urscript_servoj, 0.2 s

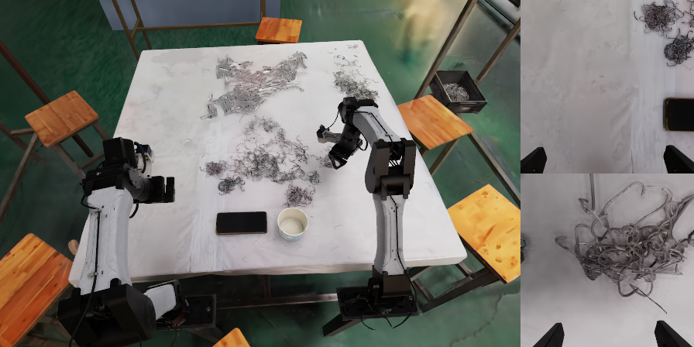R joints 1 139 124 -75 0 -46, 469 -271 49, -1 1 -100, 72 -69 -2, 72. L joints 11 69 68 -64 5 10, 272 322 207, 43 1 -90, 1 -100 0, 94. Camera -139 37 868, 57 -1 -82, -5 -100 -2
servoj([0.0090, 2.4217, 2.1577, -1.3158, -0.0082, -0.7963]) # right
rq_move(60) # right
servoj([0.2006, 1.1982, 1.1821, -1.1107, 0.0836, 0.1757]) # left
rq_move(1) # left

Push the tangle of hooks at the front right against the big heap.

servoj([-0.0027, 2.4613, 2.1787, -1.2826, -0.0082, -0.8195]) # right
rq_move(61) # right
rq_move(0) # left
